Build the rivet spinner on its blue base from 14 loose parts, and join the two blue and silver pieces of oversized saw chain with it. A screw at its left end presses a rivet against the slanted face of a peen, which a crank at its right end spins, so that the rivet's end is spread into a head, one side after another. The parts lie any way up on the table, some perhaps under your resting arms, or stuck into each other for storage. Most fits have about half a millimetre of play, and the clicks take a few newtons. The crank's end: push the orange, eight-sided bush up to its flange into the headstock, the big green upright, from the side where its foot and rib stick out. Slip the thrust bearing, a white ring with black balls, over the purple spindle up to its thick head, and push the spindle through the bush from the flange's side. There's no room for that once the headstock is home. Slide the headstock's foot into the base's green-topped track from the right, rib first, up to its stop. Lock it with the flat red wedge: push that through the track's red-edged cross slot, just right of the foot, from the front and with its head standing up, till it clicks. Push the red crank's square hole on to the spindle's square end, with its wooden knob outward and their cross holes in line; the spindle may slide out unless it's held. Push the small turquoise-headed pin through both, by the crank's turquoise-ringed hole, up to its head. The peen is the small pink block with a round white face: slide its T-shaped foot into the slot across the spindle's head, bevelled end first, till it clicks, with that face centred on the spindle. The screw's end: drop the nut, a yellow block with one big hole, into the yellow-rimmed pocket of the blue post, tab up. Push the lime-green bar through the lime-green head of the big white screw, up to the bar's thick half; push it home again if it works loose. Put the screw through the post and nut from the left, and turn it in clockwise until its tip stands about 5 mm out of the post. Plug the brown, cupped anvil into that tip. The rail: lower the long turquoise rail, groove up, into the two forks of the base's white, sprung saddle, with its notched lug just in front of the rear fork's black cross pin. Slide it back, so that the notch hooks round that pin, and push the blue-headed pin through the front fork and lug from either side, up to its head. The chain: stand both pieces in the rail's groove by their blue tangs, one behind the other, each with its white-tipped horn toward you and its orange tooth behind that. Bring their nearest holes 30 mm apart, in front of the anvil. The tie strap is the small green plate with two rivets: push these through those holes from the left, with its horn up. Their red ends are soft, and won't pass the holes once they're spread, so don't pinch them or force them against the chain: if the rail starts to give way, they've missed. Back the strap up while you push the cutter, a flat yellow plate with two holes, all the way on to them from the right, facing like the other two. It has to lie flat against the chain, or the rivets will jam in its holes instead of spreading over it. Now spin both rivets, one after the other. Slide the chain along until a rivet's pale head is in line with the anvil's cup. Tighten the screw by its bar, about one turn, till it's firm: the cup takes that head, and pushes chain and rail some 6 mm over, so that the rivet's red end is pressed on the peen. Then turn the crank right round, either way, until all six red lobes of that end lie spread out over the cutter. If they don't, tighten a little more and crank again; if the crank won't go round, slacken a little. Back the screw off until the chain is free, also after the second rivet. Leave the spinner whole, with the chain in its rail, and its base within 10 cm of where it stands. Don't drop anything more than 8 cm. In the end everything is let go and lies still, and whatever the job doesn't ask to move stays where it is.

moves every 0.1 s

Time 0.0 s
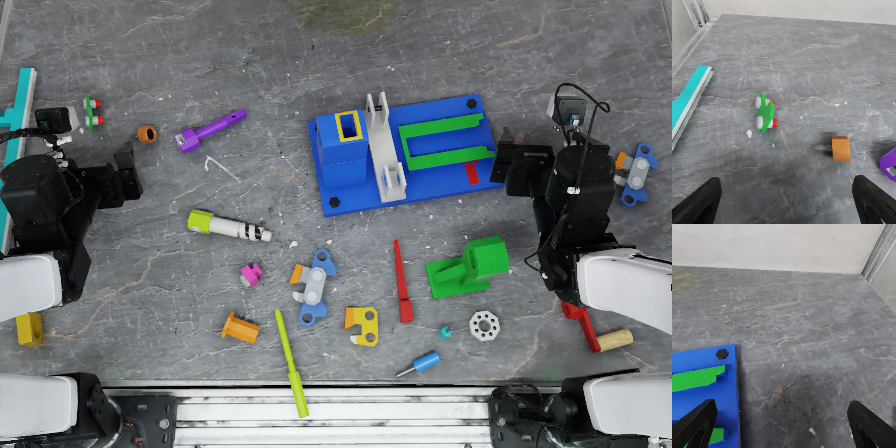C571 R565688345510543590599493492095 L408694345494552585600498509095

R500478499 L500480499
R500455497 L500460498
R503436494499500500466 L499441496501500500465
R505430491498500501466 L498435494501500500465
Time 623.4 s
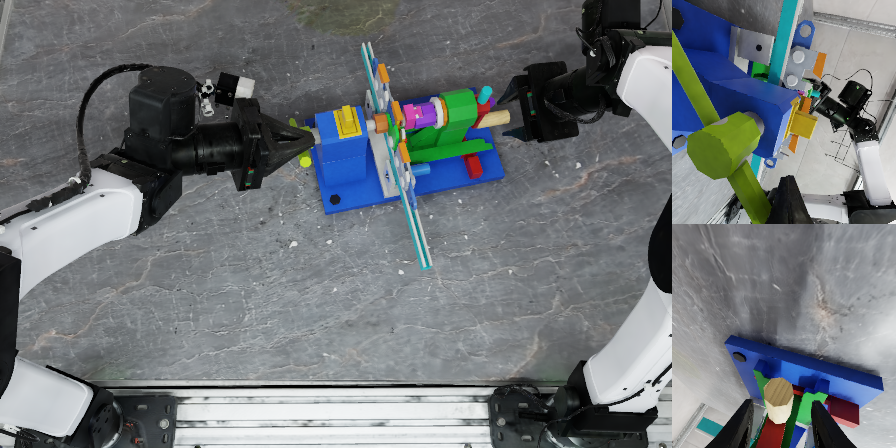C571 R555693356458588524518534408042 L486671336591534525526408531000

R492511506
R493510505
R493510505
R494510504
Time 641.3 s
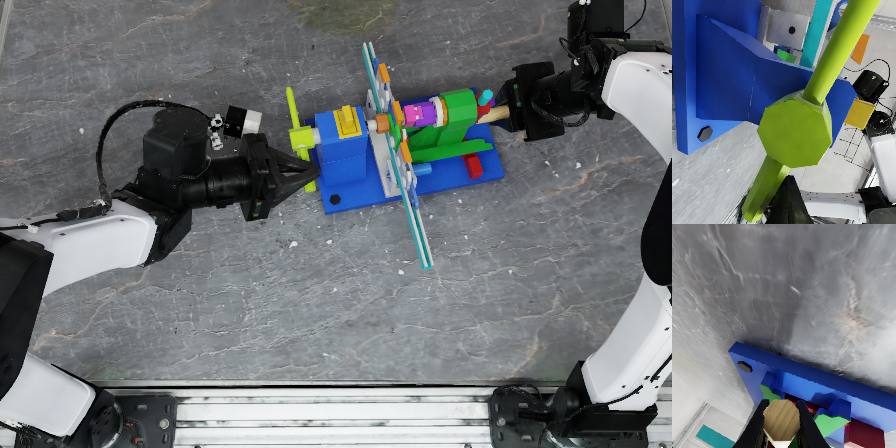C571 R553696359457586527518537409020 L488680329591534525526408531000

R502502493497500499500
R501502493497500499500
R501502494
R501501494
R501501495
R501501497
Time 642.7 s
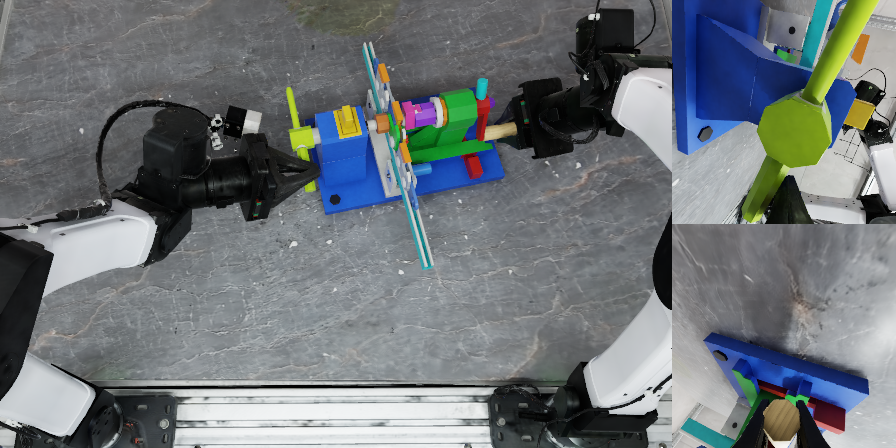C571 R554694350459588525519535408020 L488680329591534525526408531000

R504474475
R503468479
R502463487
R500459494
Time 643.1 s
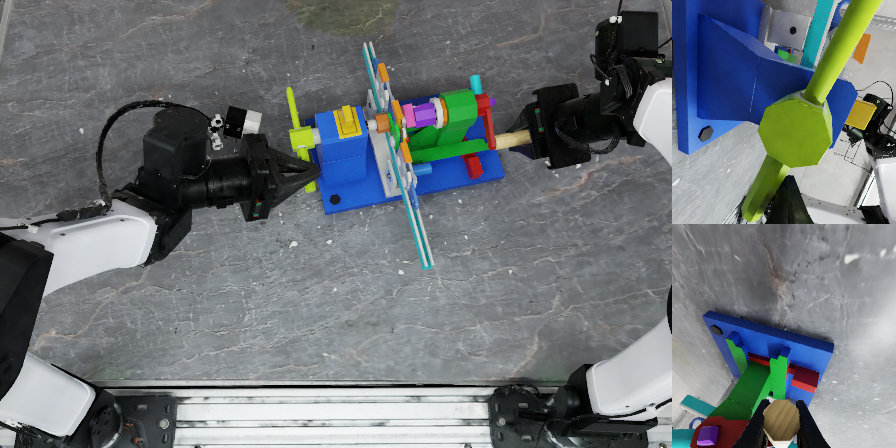C571 R556686344459588524520534408020 L488680329591534525526409531000

R498457504
R496455511
R494456522
R493461530503502502500
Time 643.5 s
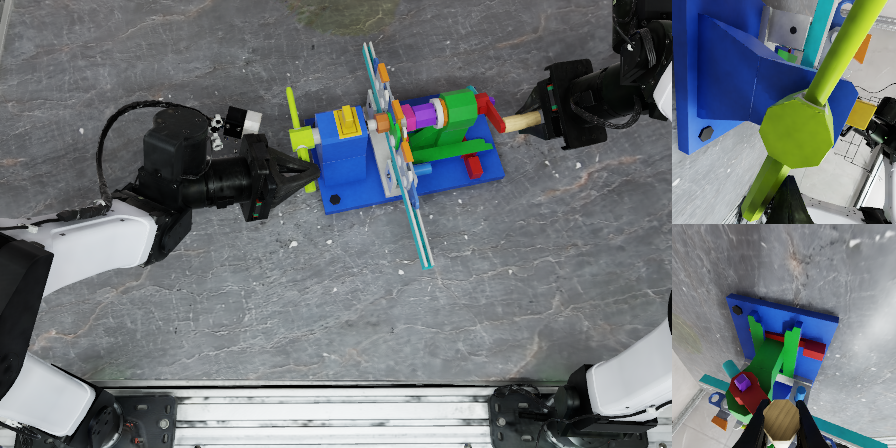C571 R555674346459588523521534408020 L488680329591534525526409531000

R493473537502502501500
R492482541501503501500
R491490547503503501500
R490496552505503501500
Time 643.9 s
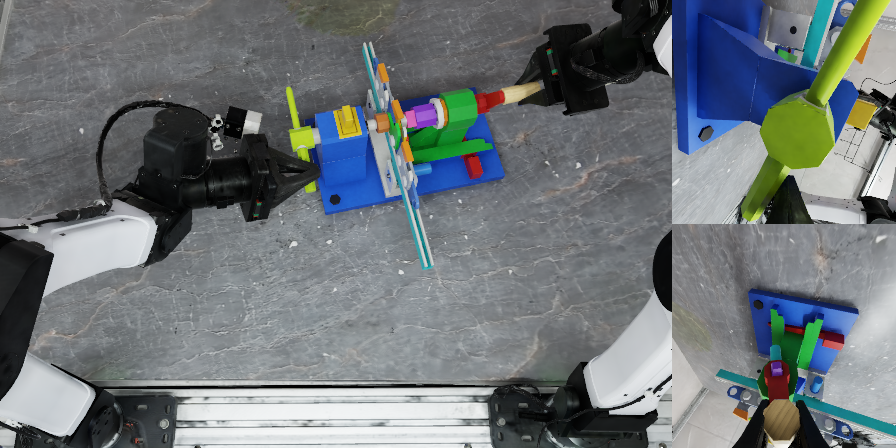C571 R554669353459589519522530407020 L488680329591534525526409531000

R489508553506503501500
R489518552506503501500
R491530546505503501500
R491540541504503501500
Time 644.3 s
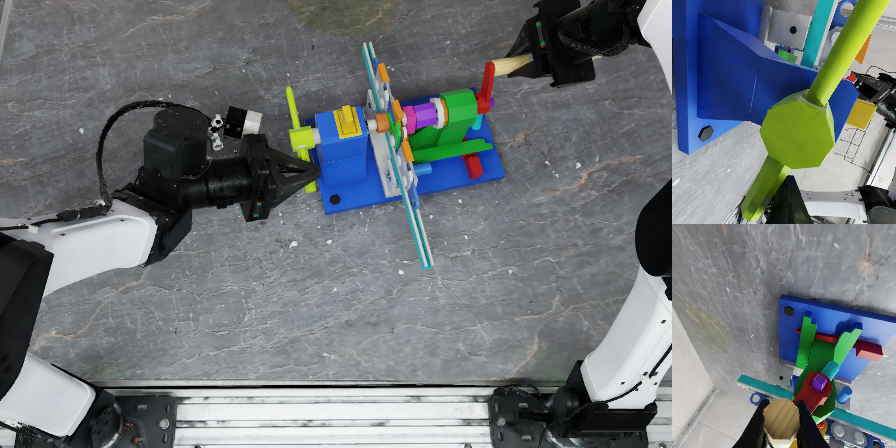C571 R552671363457587523520534408020 L488680329591534525526409531000

R493548532502502500500
R495556524
R498561512
R500566501498502498500
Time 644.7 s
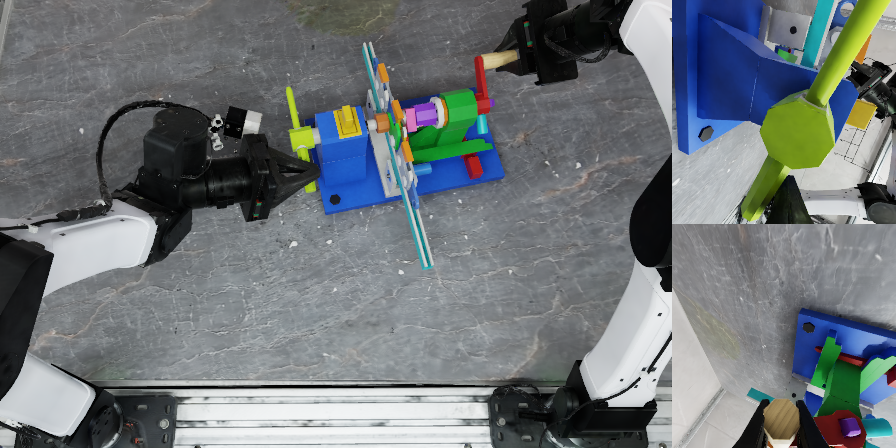C571 R550678370455584530519541411020 L488680329591534525526409531000

R501557496495501498500
R504550485493501497500
R505542477491501497500
R506541473491501497500
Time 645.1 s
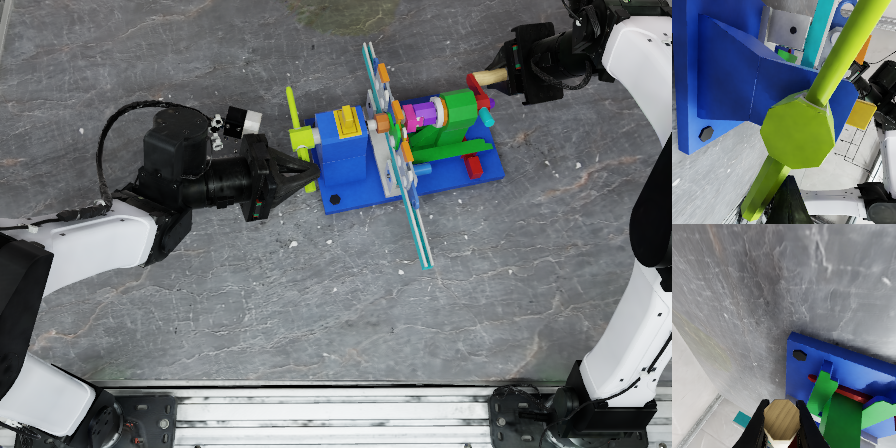C571 R551690368456585530518541411020 L488680329591534525526409531000

R506529476492500497500
R505514481495500498500
R503504490
R503503491
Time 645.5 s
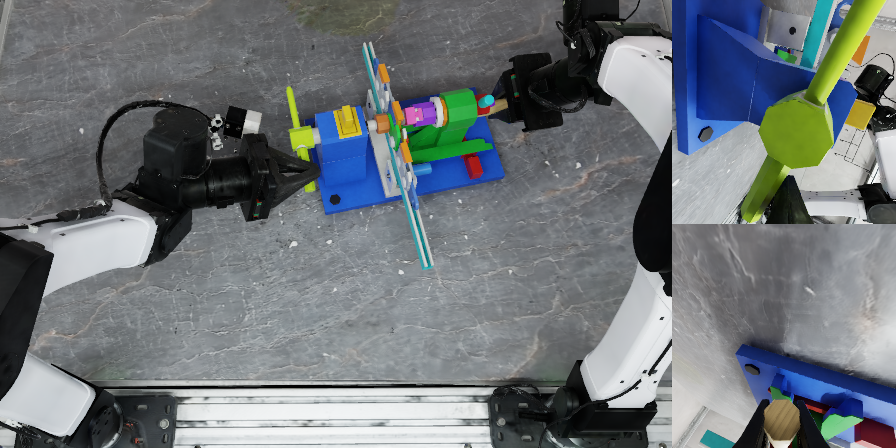C571 R552696360458588523519533408020 L488680329591534525526408531000

R502501493
R502501496
R501500497503500500500
R501501498503500501500
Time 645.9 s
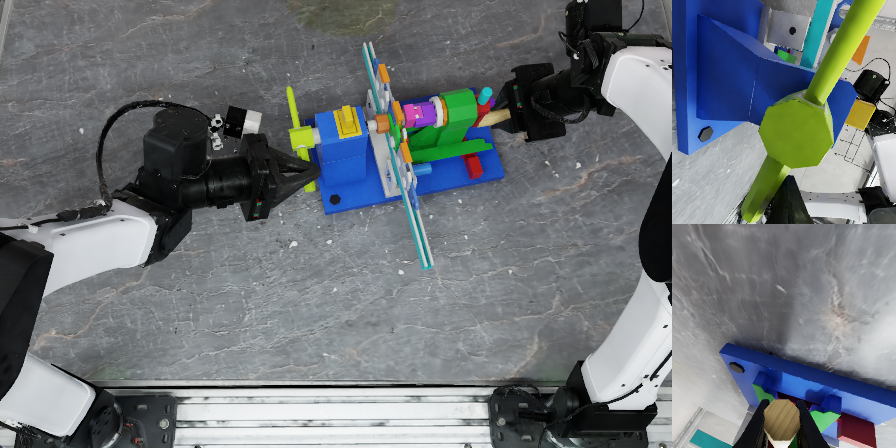C571 R553696357459588523519533407020 L488680329591534525526408531000

R501501499
hold
R499501502
R498501503
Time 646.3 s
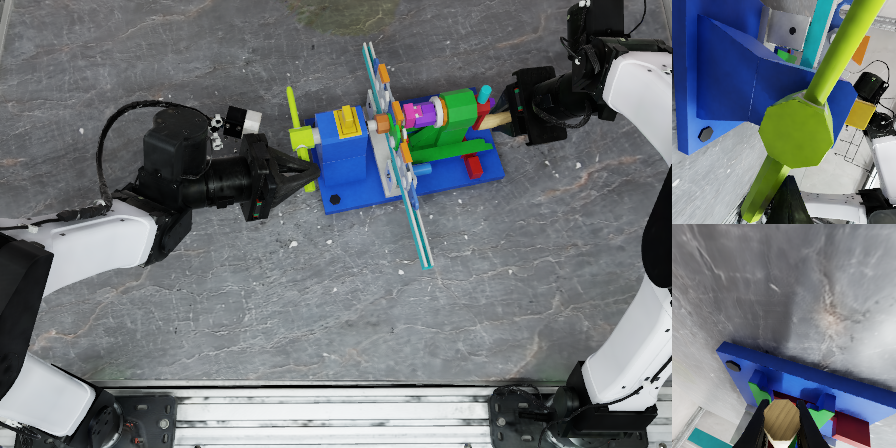C571 R553696356459588524519534408020 L488680329591534525526408531000

R498501503
R499501503
R499500503
R500500503
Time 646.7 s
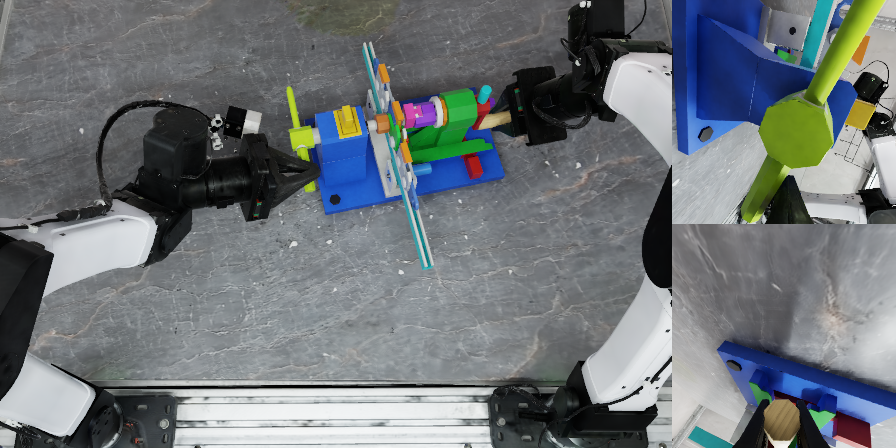C571 R553696356458588524519535408020 L488680329591534525526409531000

R500500503
R500500503
R499500503
R499500503
R500500503
R500500502
R500500502
hold
L495492501
L490483502
L478478501
L468474501
L473473513502502499500
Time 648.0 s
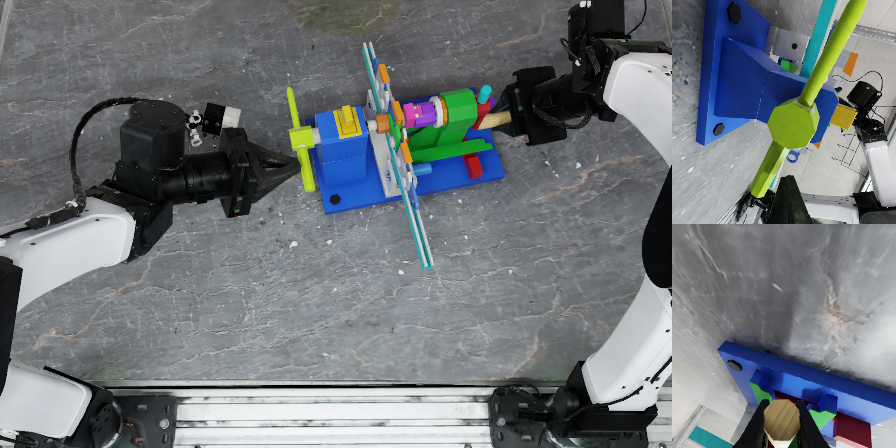C571 R553696356458588524519535408020 L480678331589537528527410535000

L484474521503504498500
L494477526503506498500
L498484517502506498500
L498490512501505499500
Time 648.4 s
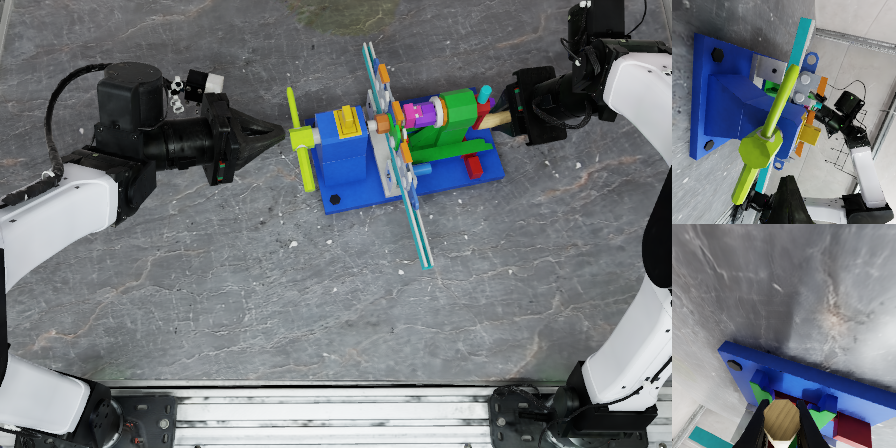C571 R553696356458588524519535408020 L477673340589536528527410533000

L498491510501505499500
L498488513502504498500
L498487513503504498500
L499488510503504497500
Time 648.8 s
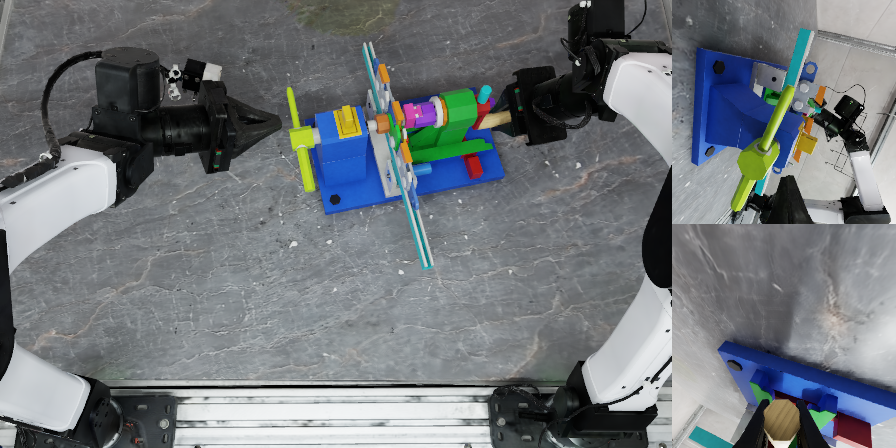C571 R553696356458588524519535408020 L476672344589537527528410534000

L500488508503504497500
L500488508503503497500
L500487509503503498500
L500486510503503498500
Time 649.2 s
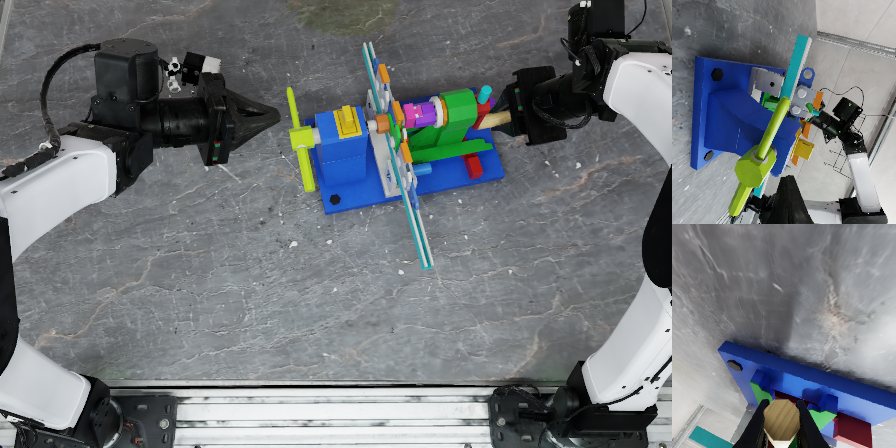C571 R553696357458587524519535408020 L475672346589537526528410534000

L500487507503503498500
L500489503503503497500
L501490500502504497500
L501490501503504497500
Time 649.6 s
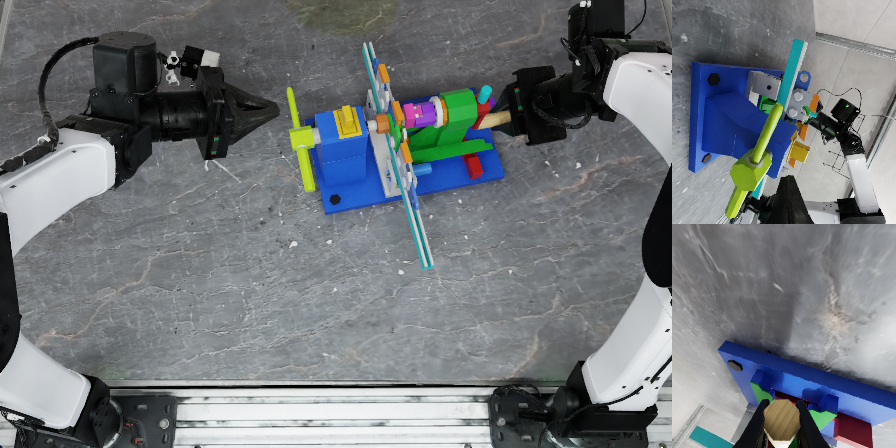C571 R553696357458587524519535408020 L475672347589537526528410534000

L501490501503503498500
L501489501503503498500
L501490501503502498500
L501493501502502498500
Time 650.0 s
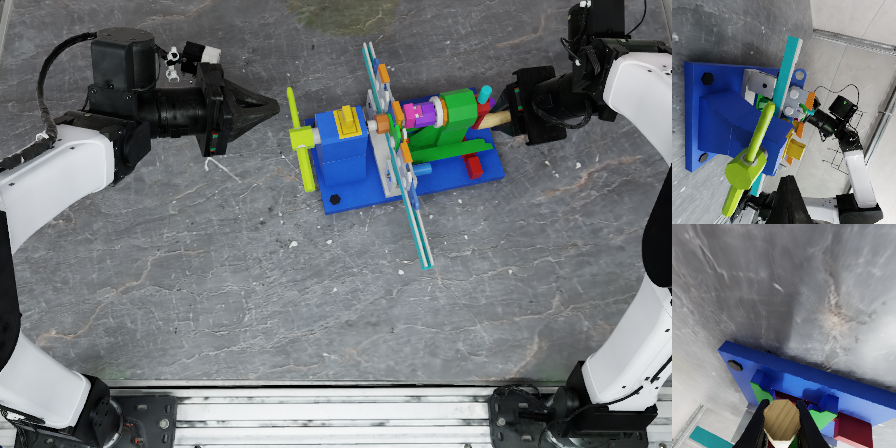C571 R553696357458587524519535408020 L475670348590536525527409532000

L500496500
L500497500
L500498501
hold
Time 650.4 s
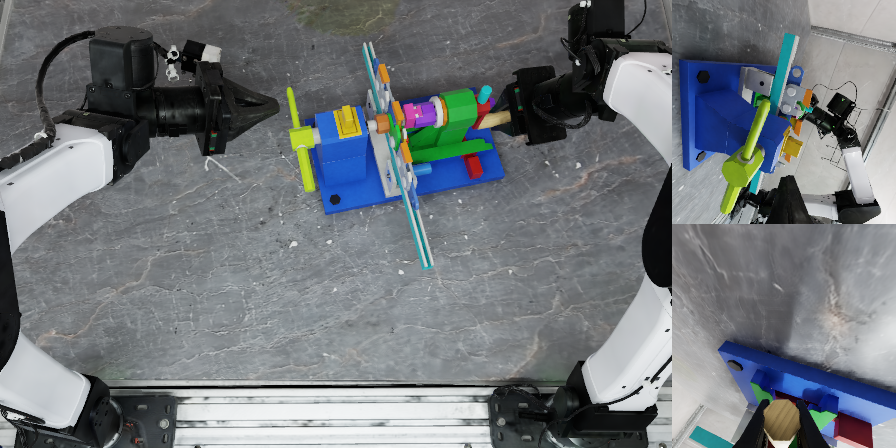C571 R553696357458587524519535408020 L475669347591535524526409531000

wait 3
L511504503
L521507506
L526514513
L526520517
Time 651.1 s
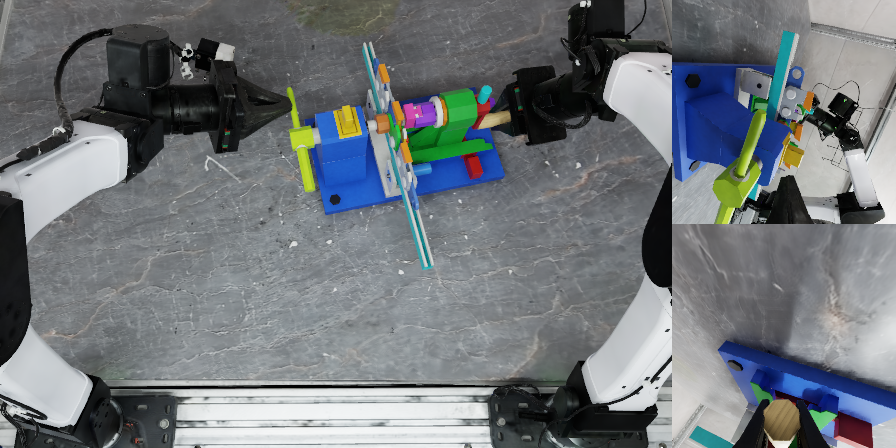C571 R553696357458587524519535408020 L480672349591534523527409531000

L514529520
L504536520500497501500
L500529515501497501500
L500530505
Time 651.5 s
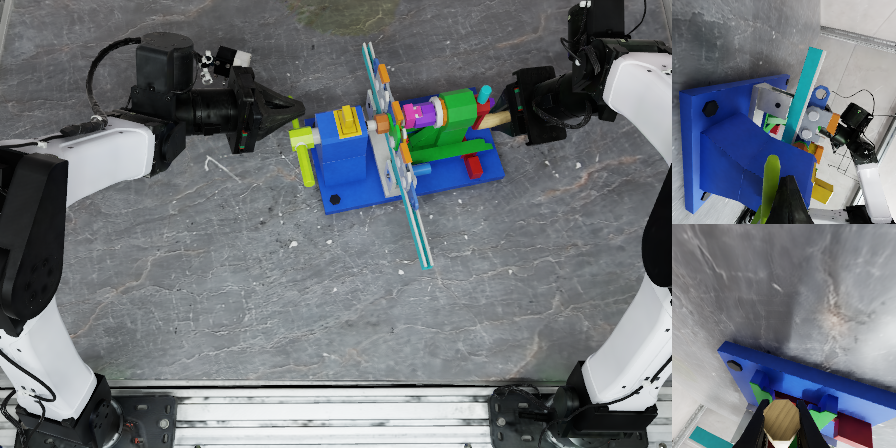C571 R553696357458587524519534408020 L483682353591535522527409532000

L500534497502498500500
L500531494
L502536482498498501500
L504534473498498501500
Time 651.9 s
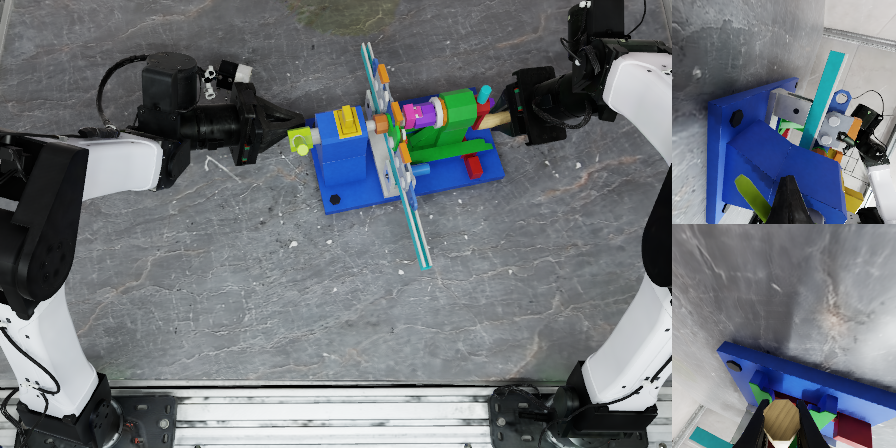C571 R553697356458587524519534408020 L482689351591534524526408530000

L503526475499497501500
L507518469
L509509464
L508504469
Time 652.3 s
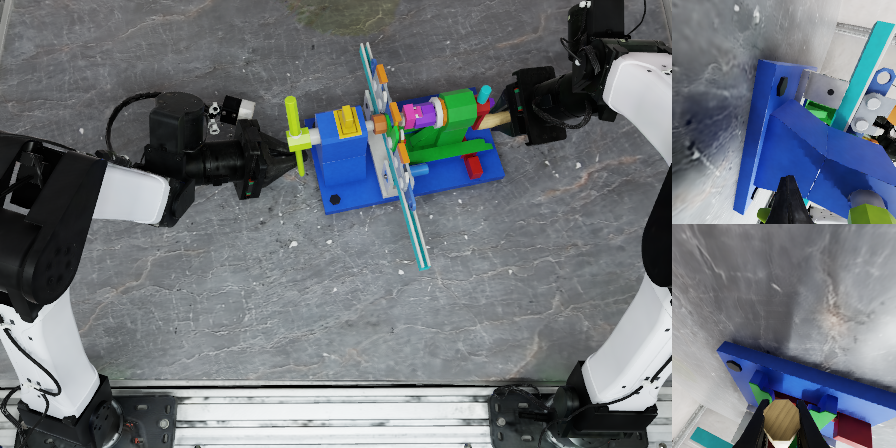C571 R553697356458587524519534408020 L483697341590536523528410533000

L508486469
L508468472503498499500
L506455473503498499500
L505449477502498499500
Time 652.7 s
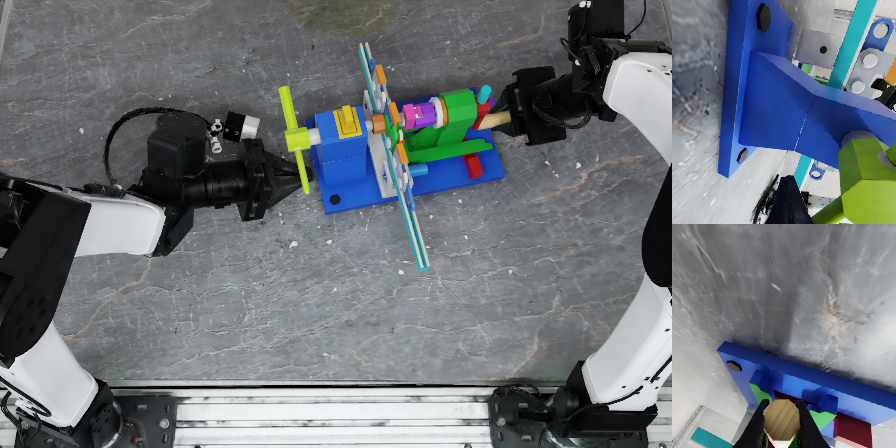C571 R553697356458587524519534408020 L486687332591534524526408529000

L500453491
L495460500496497502500
L492470515494498502500
L490472527495498502500
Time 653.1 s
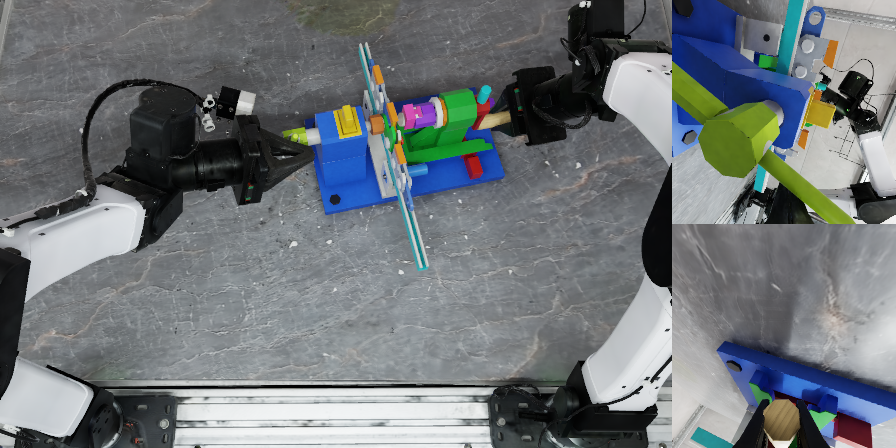C571 R553697356458587524519534408020 L486672334591532525525407528000

L486484534496499502500
L486498535496500502500
L490512522494501503500
L492527519494501503500
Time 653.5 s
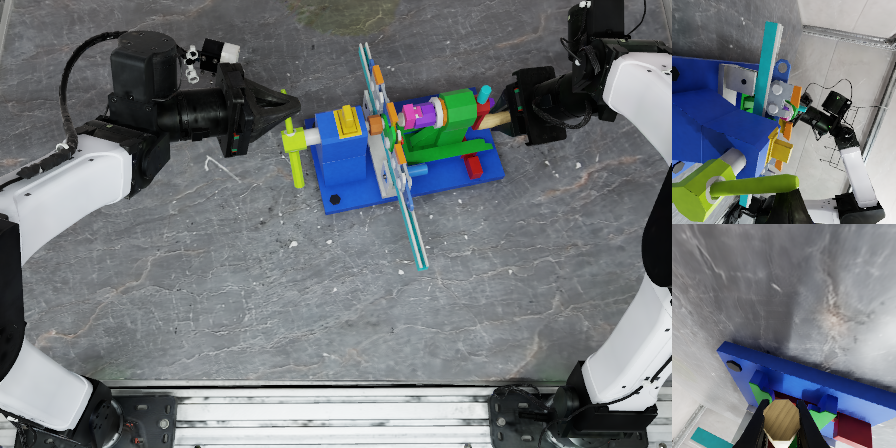C571 R553697356458587524519534408020 L482668347591533527525407528000

L492530519495501502500
L494525518497501501500
L494527514
L497524508
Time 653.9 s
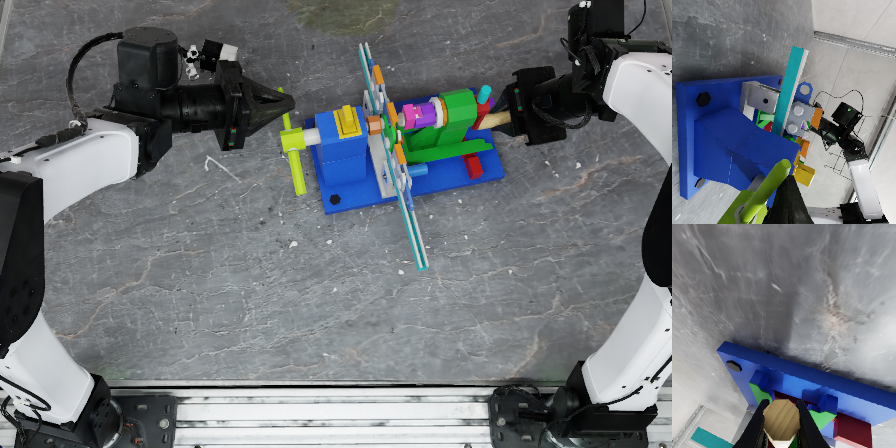C571 R553697356458587524519534408020 L480676352590535525526409532000

L499521506
L499520504
L499517502
L499515501
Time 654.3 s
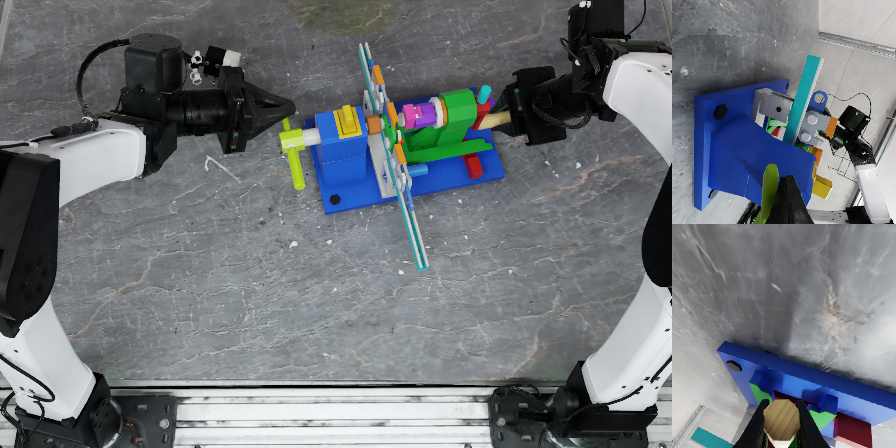C571 R553697356458587524519534408020 L480681354591535524526409531000

L499513499
L499514497
L499515495
L499518493
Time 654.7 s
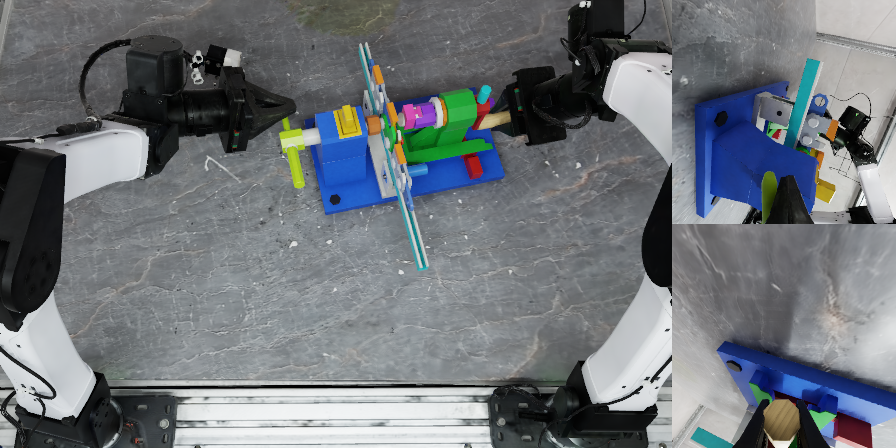C571 R553697357458587524519534408020 L480682355591533525526408529000

L499520492
L499520492
L499517493
L499514493
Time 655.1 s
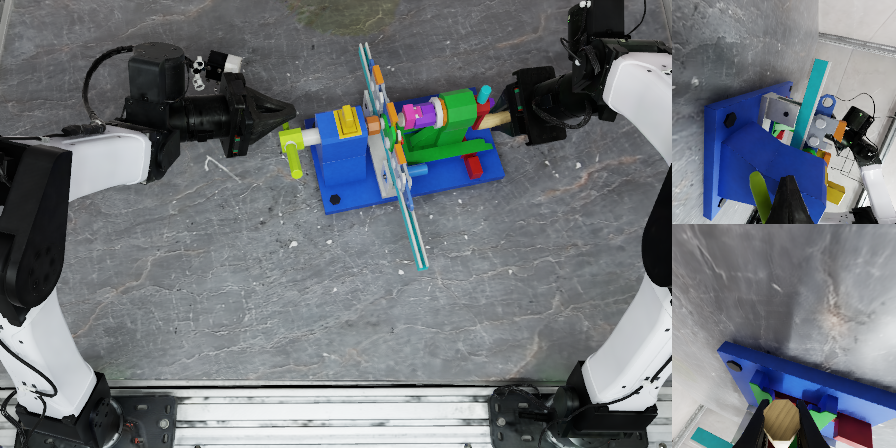C571 R553696357458587524519534408020 L480685354591533525526408529000

L499512493
L499512493
L499512493497500501500
L499512493497500501500
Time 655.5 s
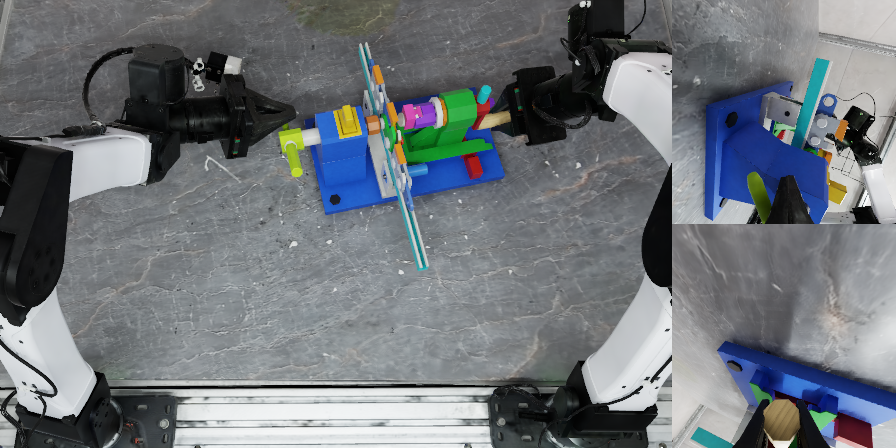C571 R553696357458587524519534408020 L479686354591533525526408529000

L499511495
L500507497
L500503499
hold
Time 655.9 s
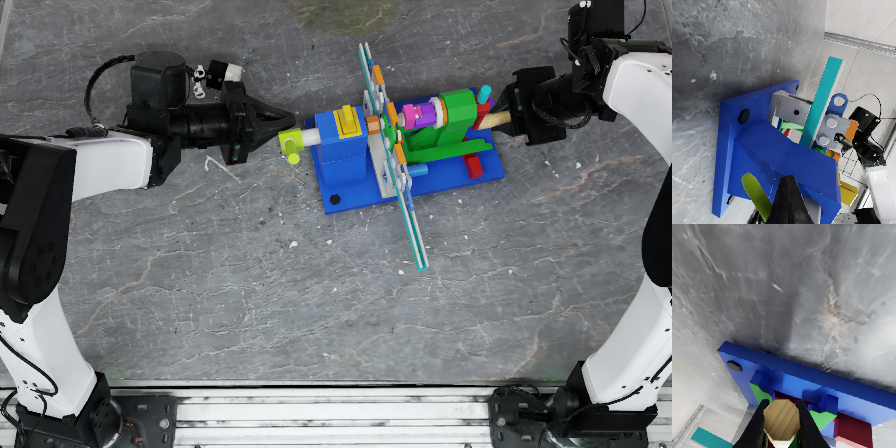C571 R553696357458587524519534408020 L479688353591535524526409531000

hold
hold
R500500500500500500523 L495492500
R500500500500500500523 L489484501
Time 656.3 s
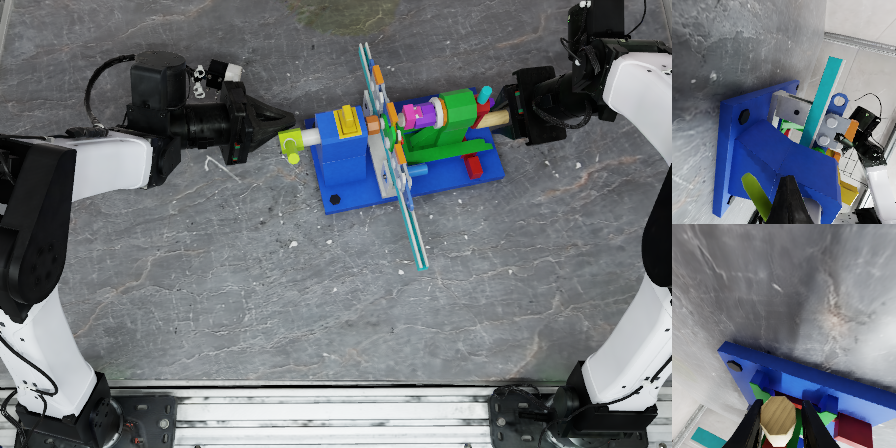C571 R553696357458587524519535408035 L479688353590535524527409531000

R500500500500500500514 L478479497
L469473494
R506487496 L476473494
R512474492 L488480493
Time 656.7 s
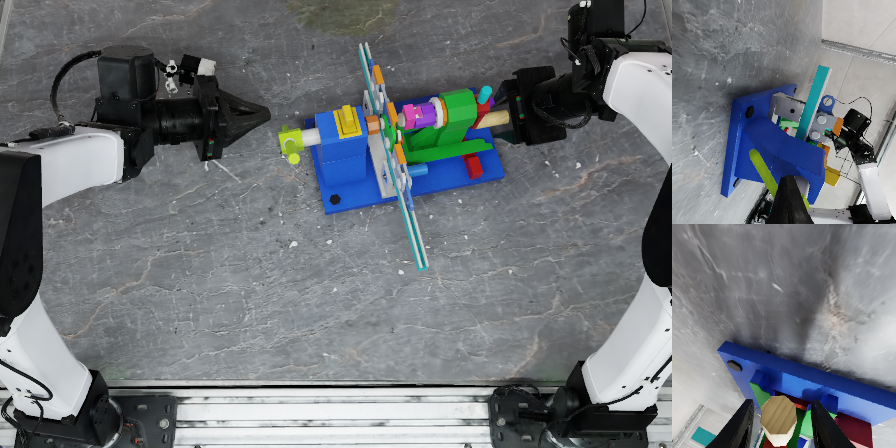C571 R553696356458588524519534408042 L470684353590535527526409532000

R510474492 L499489493
R507462489502499499495 L502492493
R500455486504498499495 L502490495
R497455485504497499492 L502490496
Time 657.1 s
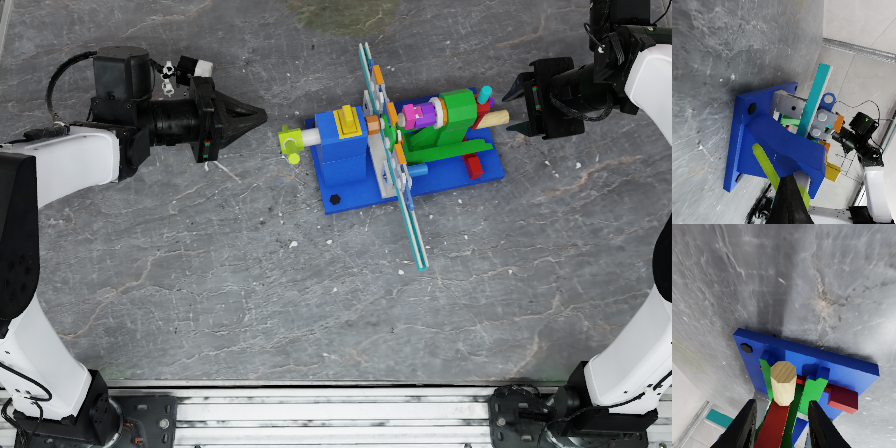C571 R556687355459587526517535408037 L470684352590536526527409533000

R493454483505498498492 L502489497
R488455482505498498492 L501490498
R484457479504498498492 L501494499
R477463474507498497492 L501498500
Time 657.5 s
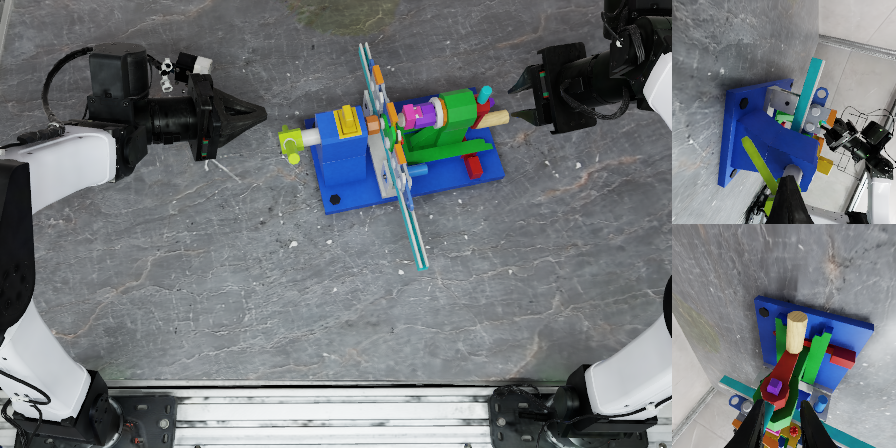C571 R553673351459586531520542411025 L470681351590535525526409531000

R473469471510498496492
R478481474509499496492
R478490475510500496492
R477497478512501495492
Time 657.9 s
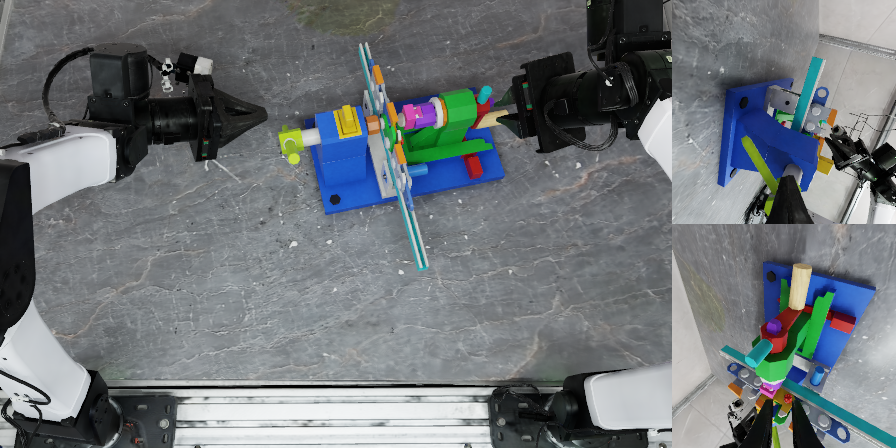C571 R544666342462584538525549417013 L470681351590535525526409531000

R479501480511501496494
R476497481514501496495
R476494483517502496495
R477496482516502496495
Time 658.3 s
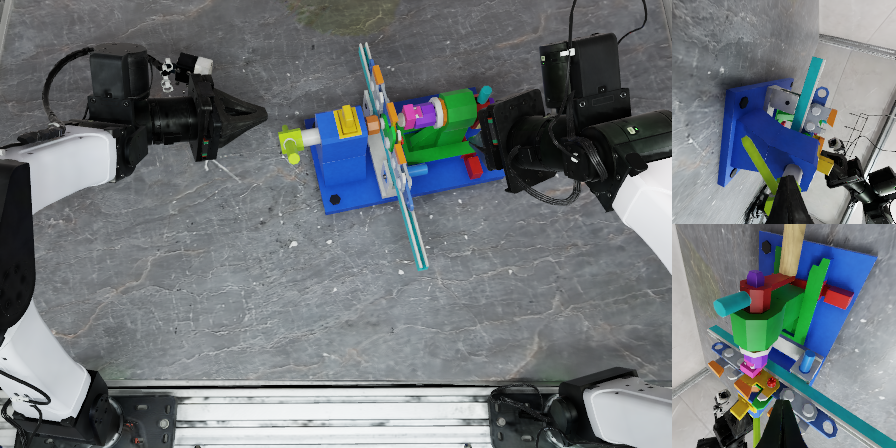C571 R535667332464581546530557423000 L470681351590535525526409531000

R475495481517502496500
R476494483518503496500
R482496488515504497500
R484498489515504497506
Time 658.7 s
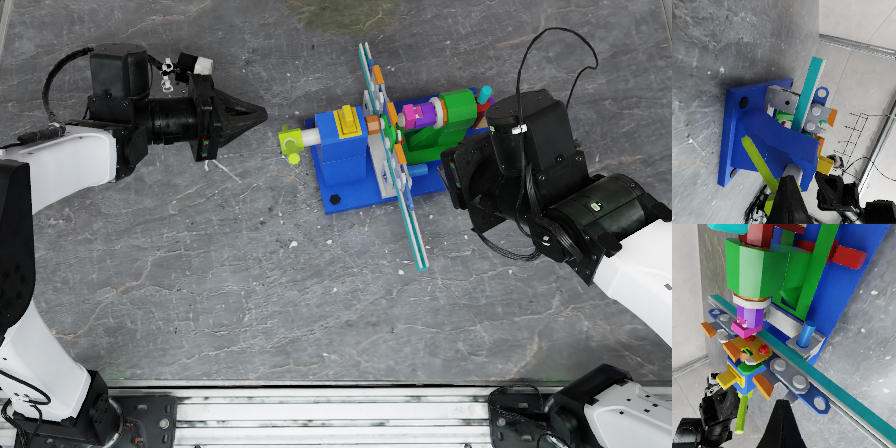C571 R526667324466576556534565433000 L470681351590535525526409531000

R486501491515505497500
R487503489513504497500
R489504492512504498500
R494503497511505499500
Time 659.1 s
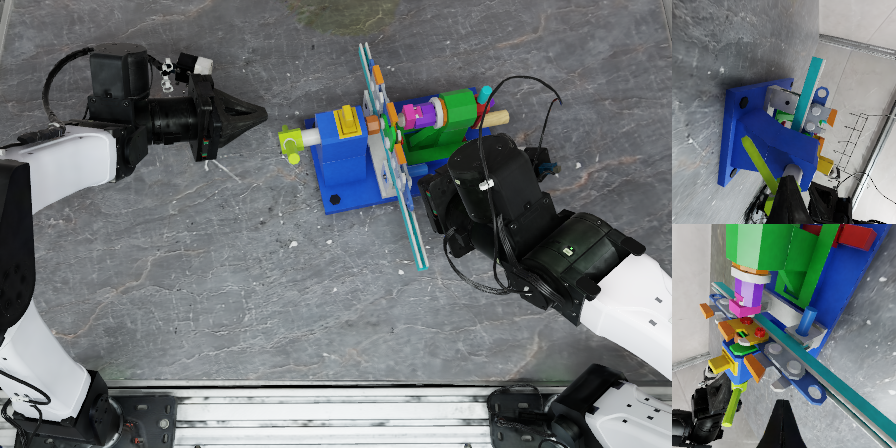C571 R520670319468571563537570439000 L470681351590535525526409531000

R495505498510505500500
R496504498508504500500
R497502499508504501500
R497501499507503501500
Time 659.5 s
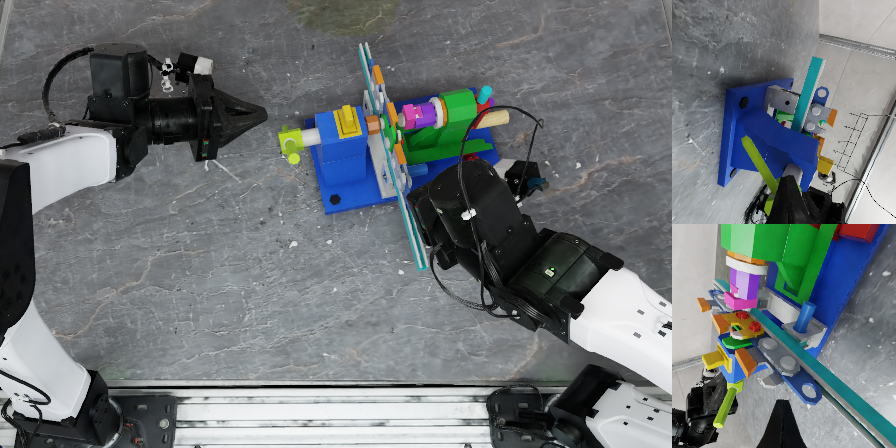C571 R518672318470568567538573442000 L470681351590535525526409531000

R497502498506503500500
R497502498506502500500
R497502498506502500500
R500503499504502500500
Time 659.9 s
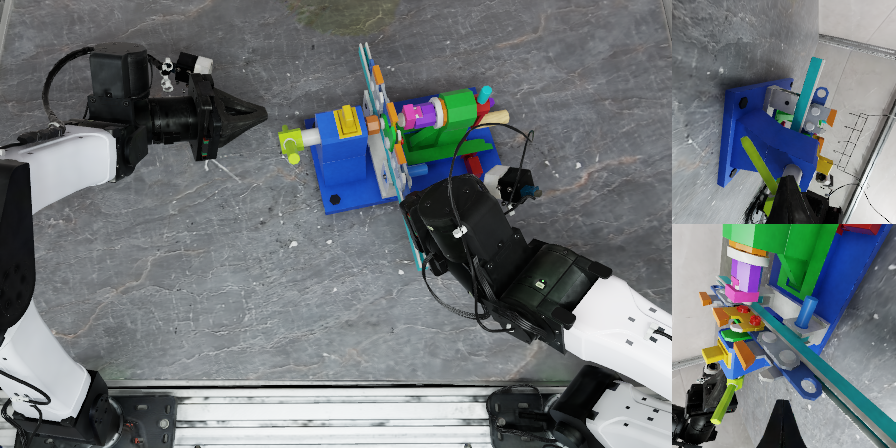C571 R516673317470566569538575445000 L470681351590534525526409531000

R501502500503502500500
R502501501503502500500
R502501500503502500500
R502502500
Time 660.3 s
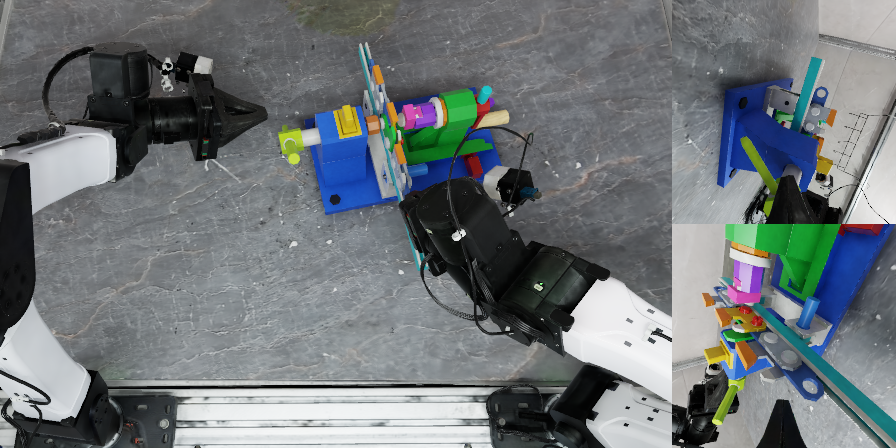C571 R516673317471565570537576446000 L470681351590534525526409531000

R502502499
R502501500
hold
R500498500
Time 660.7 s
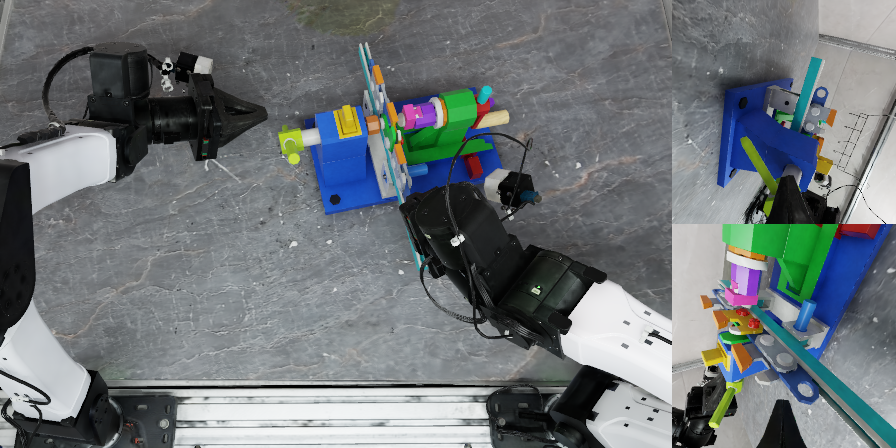C571 R517674317472564571537576446000 L470681351590534525526409531000

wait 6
R500501500499500499500
hold
hold
hold
hold
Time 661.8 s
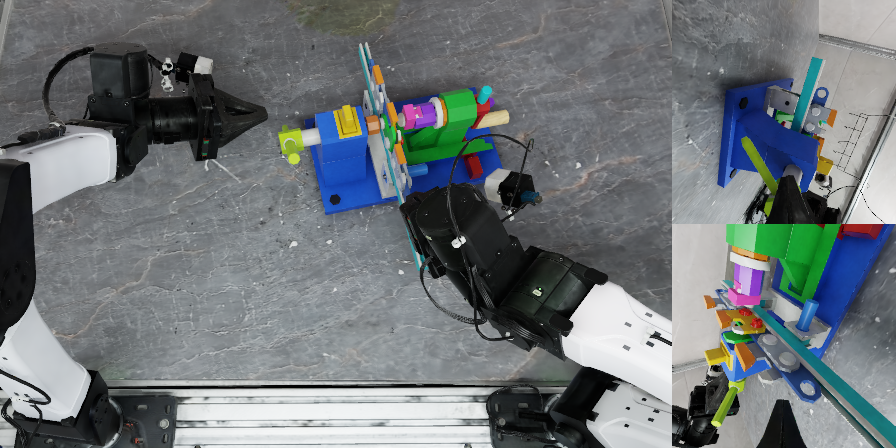C571 R517673317472564572536576447000 L470681352590535525526409531000

R499502503
R498503506
R497503509
R496501511
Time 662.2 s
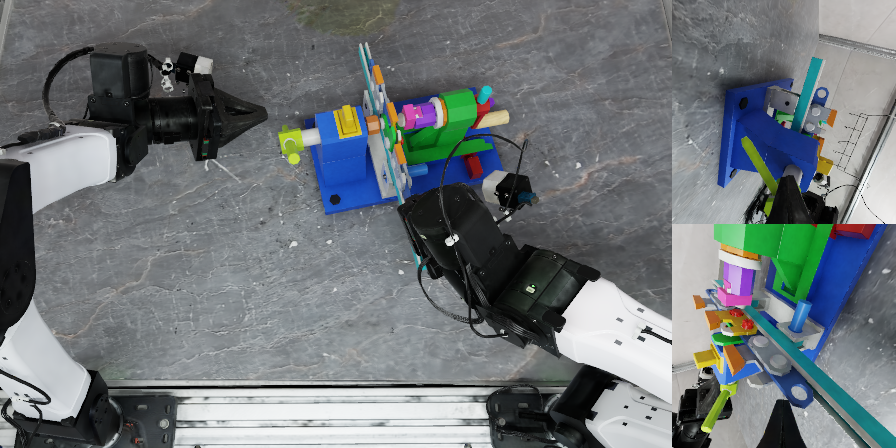C571 R517676317473566571538574445000 L470681352590535525526409531000

R495498512502500501500
R494496514
R494494512502499502500
R495494509
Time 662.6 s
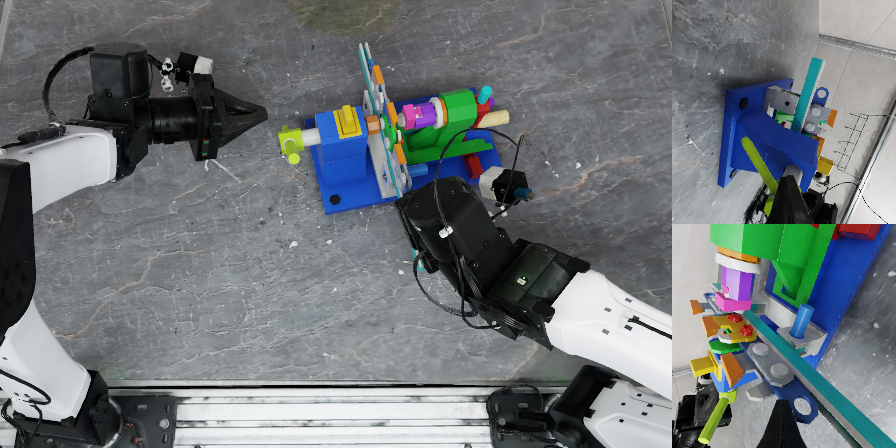C571 R516677319474566571537575445000 L470682352590535525526409531000

R496494506
R495494505
R495494505
R495494505
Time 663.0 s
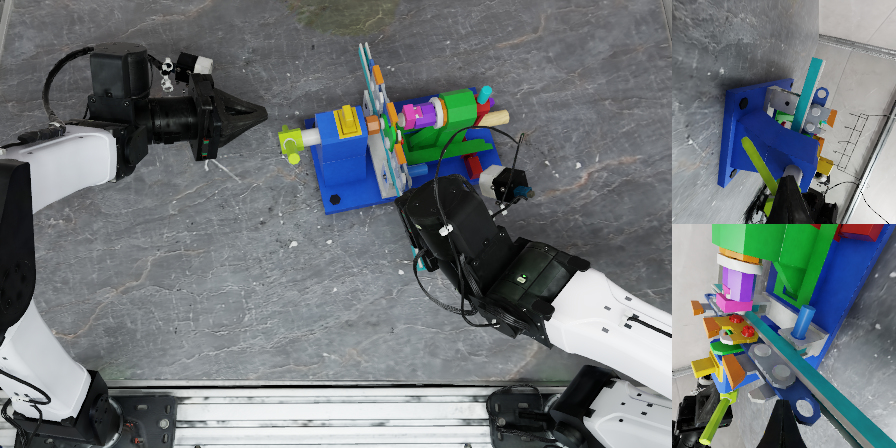C571 R516676320474565571537575445000 L470682352590535525526409531000

R496495504
R497497503
R498499501
hold
